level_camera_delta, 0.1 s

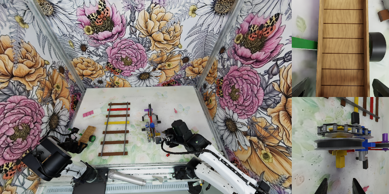R 109 722 283, -50 76 42, -9 -53 84, 36. L -458 850 274, 31 85 43, 93 -19 -31, 93. Camera 885, 0 77 63, 100 0 0

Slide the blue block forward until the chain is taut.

R500500500500500500499 L497488494499500500501
